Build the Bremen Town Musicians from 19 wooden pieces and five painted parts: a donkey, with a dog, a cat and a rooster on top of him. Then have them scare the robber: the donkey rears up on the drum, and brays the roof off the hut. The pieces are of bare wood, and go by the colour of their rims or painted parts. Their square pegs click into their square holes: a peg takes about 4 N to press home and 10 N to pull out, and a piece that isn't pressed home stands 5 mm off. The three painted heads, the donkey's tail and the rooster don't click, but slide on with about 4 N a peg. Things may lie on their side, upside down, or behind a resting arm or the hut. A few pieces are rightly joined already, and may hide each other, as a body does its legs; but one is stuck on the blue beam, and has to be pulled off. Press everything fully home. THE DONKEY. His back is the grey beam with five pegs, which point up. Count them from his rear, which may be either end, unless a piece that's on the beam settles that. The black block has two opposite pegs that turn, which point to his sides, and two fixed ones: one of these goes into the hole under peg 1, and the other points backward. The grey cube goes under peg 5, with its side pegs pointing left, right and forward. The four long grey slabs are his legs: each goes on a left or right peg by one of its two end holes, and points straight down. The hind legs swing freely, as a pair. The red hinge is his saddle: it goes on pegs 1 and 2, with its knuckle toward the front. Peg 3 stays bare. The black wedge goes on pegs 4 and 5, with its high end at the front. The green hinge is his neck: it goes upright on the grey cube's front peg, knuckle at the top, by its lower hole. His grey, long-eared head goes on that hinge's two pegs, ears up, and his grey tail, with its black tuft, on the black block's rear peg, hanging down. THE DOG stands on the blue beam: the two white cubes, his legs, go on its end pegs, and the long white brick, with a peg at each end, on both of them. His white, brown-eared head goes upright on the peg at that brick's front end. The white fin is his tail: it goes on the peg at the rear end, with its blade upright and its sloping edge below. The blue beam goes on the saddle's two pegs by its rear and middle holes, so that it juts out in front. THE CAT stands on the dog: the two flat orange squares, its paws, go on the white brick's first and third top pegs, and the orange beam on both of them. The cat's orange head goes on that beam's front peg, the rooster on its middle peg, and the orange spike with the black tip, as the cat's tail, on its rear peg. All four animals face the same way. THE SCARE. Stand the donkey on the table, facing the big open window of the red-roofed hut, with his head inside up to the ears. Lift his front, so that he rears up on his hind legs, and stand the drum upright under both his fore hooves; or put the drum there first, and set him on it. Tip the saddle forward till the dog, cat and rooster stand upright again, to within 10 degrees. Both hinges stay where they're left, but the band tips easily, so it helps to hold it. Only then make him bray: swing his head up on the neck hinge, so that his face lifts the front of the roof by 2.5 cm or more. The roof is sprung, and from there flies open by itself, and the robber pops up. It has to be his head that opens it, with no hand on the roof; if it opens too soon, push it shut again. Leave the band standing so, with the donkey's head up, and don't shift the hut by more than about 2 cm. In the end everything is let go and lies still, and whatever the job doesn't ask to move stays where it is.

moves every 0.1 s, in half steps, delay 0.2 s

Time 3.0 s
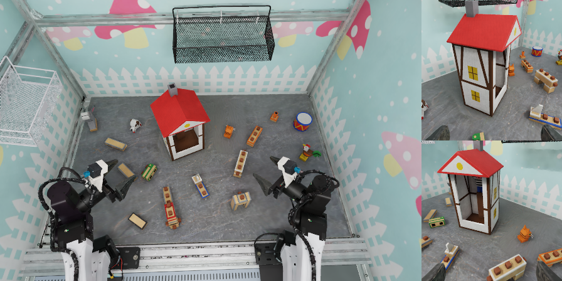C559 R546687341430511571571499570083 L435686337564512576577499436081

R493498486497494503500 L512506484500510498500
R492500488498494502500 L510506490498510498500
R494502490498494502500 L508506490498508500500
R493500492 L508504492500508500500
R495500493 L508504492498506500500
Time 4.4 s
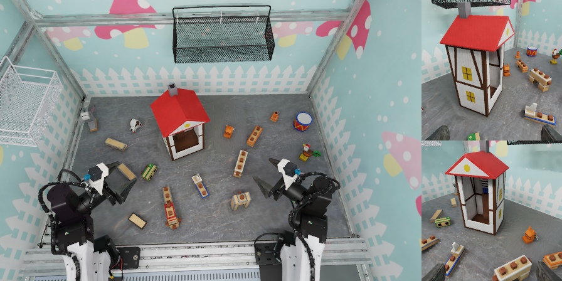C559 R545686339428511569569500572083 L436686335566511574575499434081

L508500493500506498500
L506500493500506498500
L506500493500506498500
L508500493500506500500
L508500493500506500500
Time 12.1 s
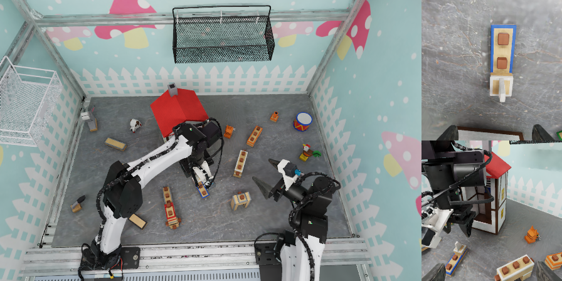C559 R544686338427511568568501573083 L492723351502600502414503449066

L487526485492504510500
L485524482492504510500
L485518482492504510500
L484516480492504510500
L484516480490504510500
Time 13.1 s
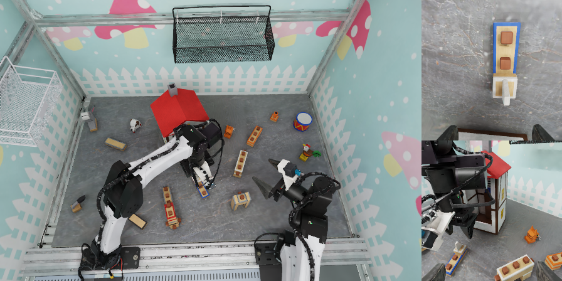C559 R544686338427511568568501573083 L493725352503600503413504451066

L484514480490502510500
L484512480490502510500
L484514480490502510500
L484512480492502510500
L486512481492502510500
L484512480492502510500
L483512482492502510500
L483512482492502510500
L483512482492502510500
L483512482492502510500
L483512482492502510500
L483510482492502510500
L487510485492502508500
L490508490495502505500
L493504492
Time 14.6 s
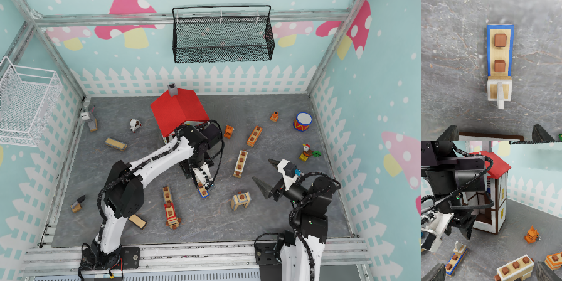C559 R544686338427511568568501573083 L491726351500600501413500451066

L493502494
L495500495
L497500497
L497500497
L497498497
L497498497
L493510503500500500500
L490520508502498498500
L492540508
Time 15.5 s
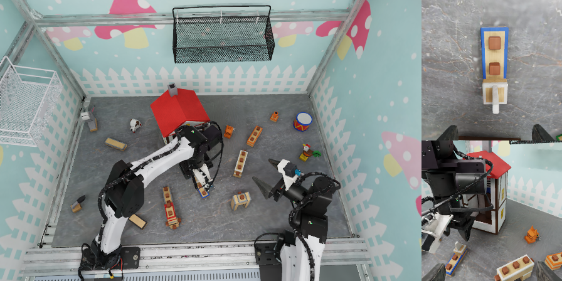C559 R544686338427511568568501573083 L491727350499600500413499452066

L497542512
L503528515505500495500
L504522517505500495500
L502522517505500495500
L499522512
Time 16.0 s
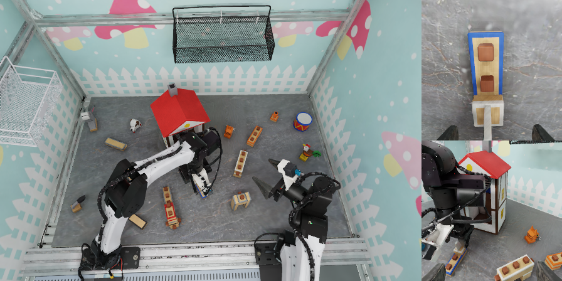C559 R544686338427511568568501573083 L490734349498600499412498452066

L498522510
L499520512
L498522510
L496518509
L496516509
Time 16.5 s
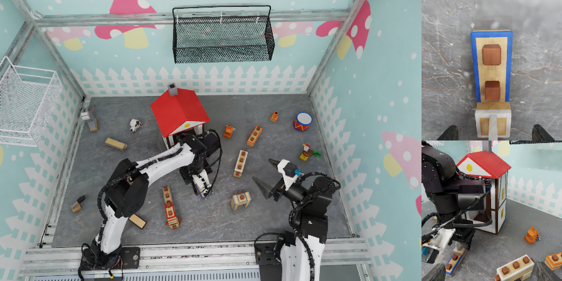C559 R544686338427511568568501573083 L490738350500600500412500452066

L496514509
L499512506
L500510502
L500506502
L500504502
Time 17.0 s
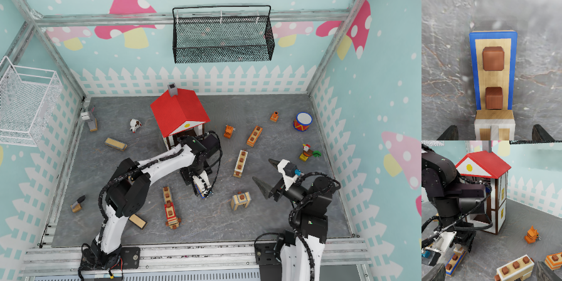C559 R544686338427511568568501573083 L491740350500600501412500452066

L498504502
L498504502
L497504503
L497504503
L497504503
L498504502
L498504502
L498504502
L498502502
L498502502
hold
L498502500500500502460
L498502500500500502460
L498502502500500502460
L498500502500500502470
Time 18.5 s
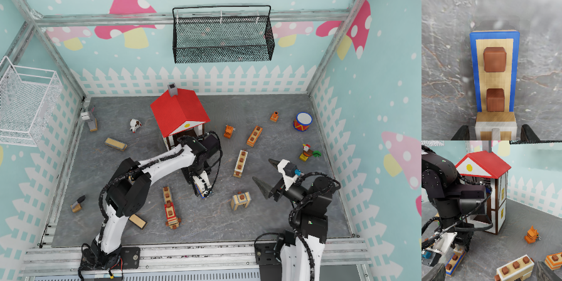C559 R544686338427511568568501573083 L491741350500600501412500452038

L498500502500500500471
L498500502500500500471
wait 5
L498490500
L498480500
R500500500 L498462500
R500500500 L500442500
R483494494489494512500 L510420500505504485490
R468490489481486522500 L519408498511506468490
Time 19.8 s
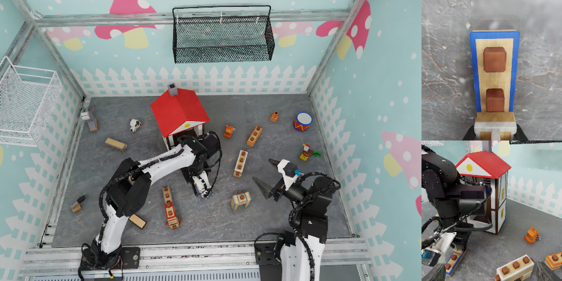C559 R544686338427511568568501573083 L490740350499600500412499452030

R457484482471480529494 L523406489516508454490
R455482482468476532494 L532402486518510445490
R455482480464476533494 L543404491522512437490
R455482480462476533500 L548412494522512435490
R454480476460474532500 L551414493523512433490
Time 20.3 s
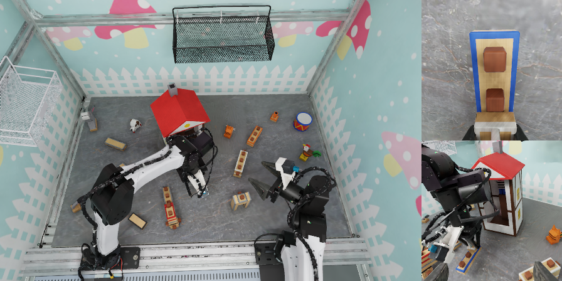C559 R539685336420509560560518578077 L490730347513599505412514455030

R456480476459474530500 L551408493525514432490
R458480476457476527500 L551398491528514430490
R457480474458476526500 L549390490528514430490
R457480472458476524494 L548384488530516429490
R459482473458476524494 L545382483530516429490
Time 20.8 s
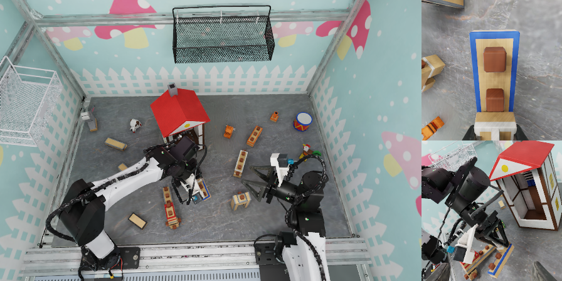C559 R530683331411507545542548577075 L492721342542590513418544463030

R463482473456476521495 L540380476530518429490
R463482473456476521500 L537376473530520429490
R461482471455476519500 L532370468530520427490
R462480469455474517500 L527366463530520427490
R462482469456474515500 L518366455530522429490
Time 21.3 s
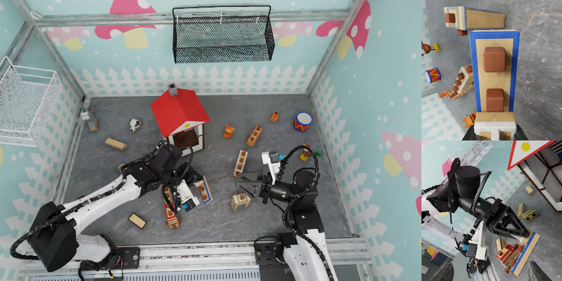C559 R522680325404505527522574564068 L494709336571568520436574477030

R462480469454476513500 L513362450532524429490
R462480467455476511495 L507364442532526429490
R462480467457476511495 L502366435531528431490
R474484478470484508500 L504384452526522446490
R474486480470486506500 L499390451525522450490
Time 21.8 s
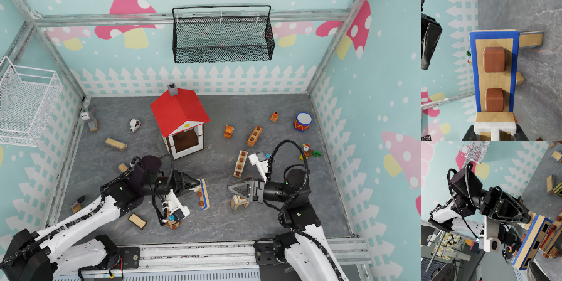C559 R515679320401504512508590543065 L493697327589542519459591491030

R474486480472488504500 L495398450525522452490
R472486479472486504500 L488406442522522454490
R480486489483492504500 L491414455518520463490
R477486495487496503500 L494416462517518467490
R473486494489496504500 L493426466517516471490
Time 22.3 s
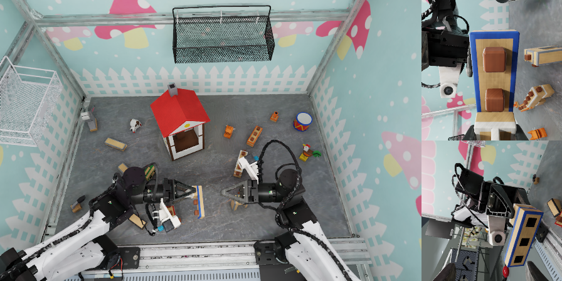C559 R510678314400502499502597524064 L491688318597521513479598503030

R469486491491496504500 L491436465516514473490
R472486496493498503500 L489438467516514475490
R478486499495500503500 L490440471516512475490
R483484502 L493444476513510478490
R483486502 L496450481512508482490
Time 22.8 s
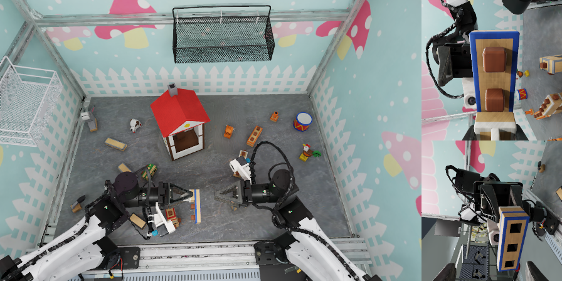C559 R506678312400502494501599514064 L490684314599511508488599508030

R481486502503502505500 L497450485510506484490
R479486502505502505500 L497452485510506484490
R483486504505502505500 L497454485509506486490
R489486506507502504500 L497454487509506486490
R493484505507502504500 L497456487509506486490
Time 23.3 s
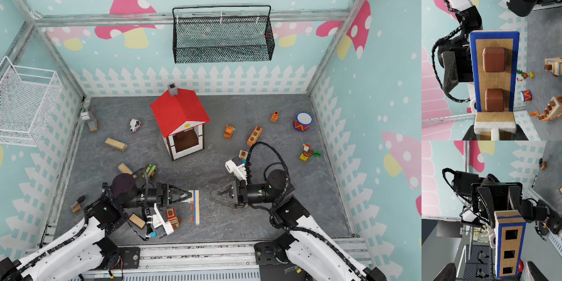C559 R502678312400502494502599511064 L489682313599509507491599509030

R495484503507502504500 L497456487509506486490
R496484499507502504500 L497456487509506486490
R496488499507502504500 L497458487509506486490
R496488499507500504500 L497458487509506486490
R497488497507500504500 L496458489509504486490
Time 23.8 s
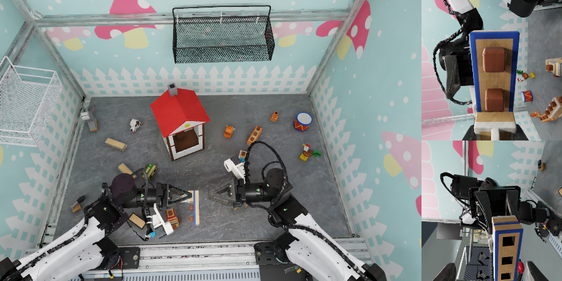C559 R502678313400503495502599511064 L489682313599508506491599509030

R497488497507500504500 L496458489509504488490
R497488497507500504500 L496458489509504488490
R497488497507500504500 L496458489509504488490
R497488497507500504500 L498458489509504488490
R498488500507500504500 L498458489509504488490
R500490500507500504500 L498458489509504488490
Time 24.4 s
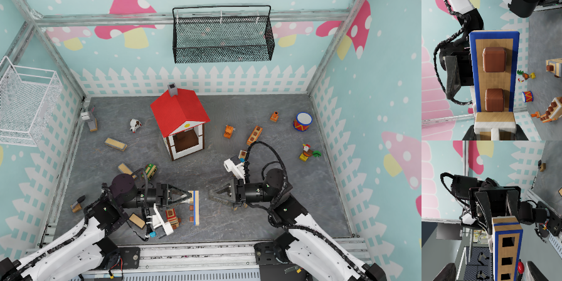C559 R501678313400503495502599511064 L489682312600508506491599510030

R500492500505500503500 L498458489509504488490
R500494500 L498458489509504488490
R500496502 L498460491509504488490
L497468493508504490490
L499478496506504493490
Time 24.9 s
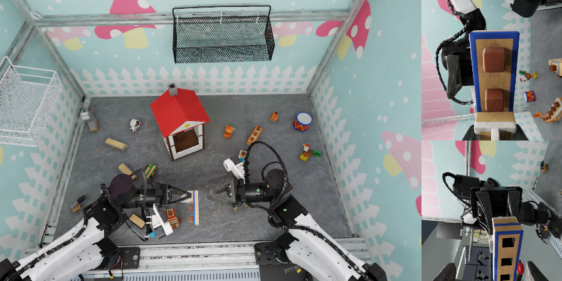C559 R501677312400502495501599512064 L489680312600506506493599511030

L501484496
L500486498
L500488500
L500490500
L500490500
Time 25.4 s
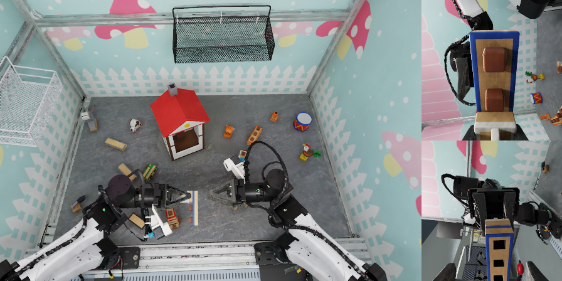C559 R501677312400501495500599513064 L489678311600503504496599513030

L500490500
L500490500
L500490500
L500490500
L500492502
L500492502
L500492502
L500494502
L500492502
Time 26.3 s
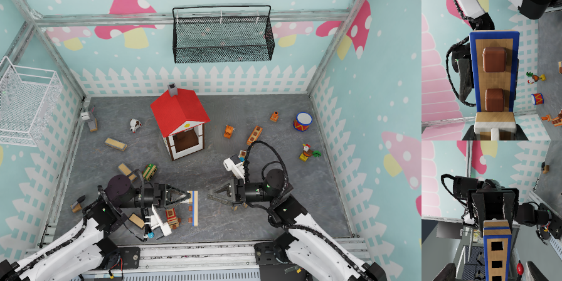C559 R501677313400501495500599514064 L489678311600502504497599513030

R489514495498502502500 L500496502
R477526493495502503500 L500500500
R475532491494502501500
R474532496490504500500
R475522501492506500500
R481514502493504503500
R485510503496504501500
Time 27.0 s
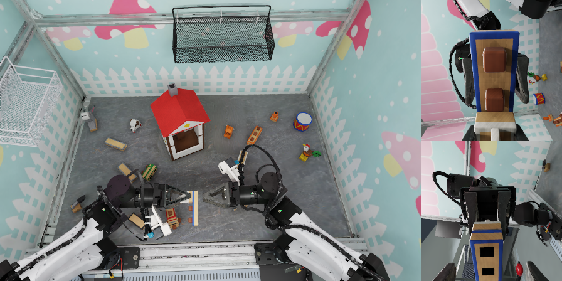C559 R497679311400500494499599514064 L489677311600502504498599514030

R487504503
R486500499498502502500 L500504502
R486494499 L500504502
R490492500502502502500
R488490499 L500504500
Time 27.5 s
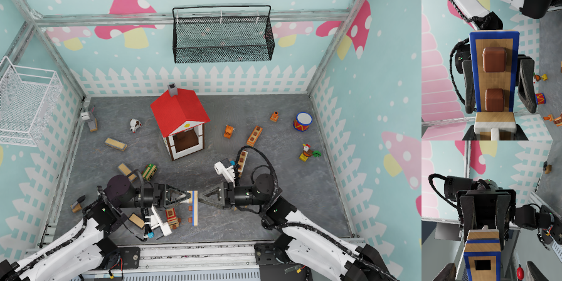C559 R494680311400500495499599513064 L489677311600502504498599514030

R486490499 L500504500
R488492499500500502500 L500504502
R494494501497502503500 L500504502
R498494500 L500504502
R498494498 L500504500
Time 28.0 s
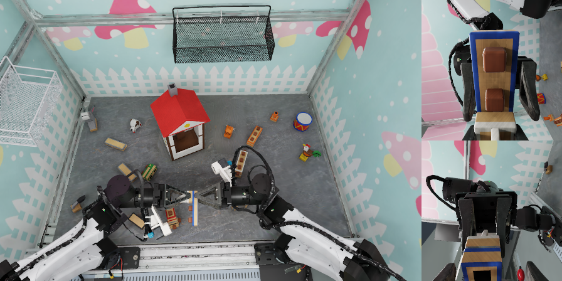C559 R492680311400500495499599513064 L489677311600502504498599514030

R499498496 L500504502
R499500496 L500504502
R499500496 L500504502
R499500496 L500504500
R499500496 L500504500
R499500496 L500504500
L500504502
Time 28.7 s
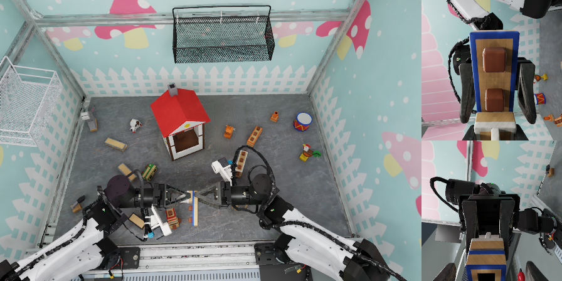C559 R492679312400498496498599514064 L489677311600502504498599514030

L500504502
L500506502
L500504502
L500504502
L500504502
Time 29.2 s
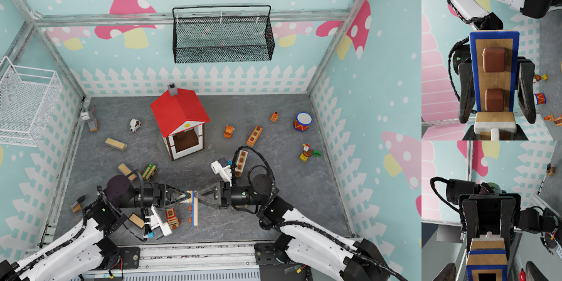C559 R491679311400498496498599513064 L489677311600502504498599514030

L500504500
R500504498 L500504500
R500504498 L500504500
R502504498 L500504502
R502504500 L500506502
R502504500 L500506502
R502506500 L500506500
R502506500 L500504500
R502506500 L500504502
R502506500 L500504502
R502506500 L500504502
R500506500 L500504500
L500504502
L500504502
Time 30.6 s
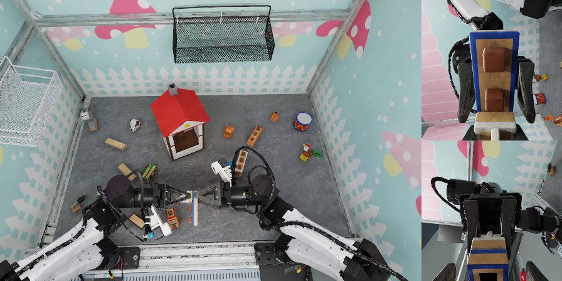C559 R491679311400498496497599512064 L489677311600502504498599514030

L500504502
R500500500500500498460 L500504500
R500500500500500498460 L500504500
R500500500500500498460 L500504500
R500504500500500498469
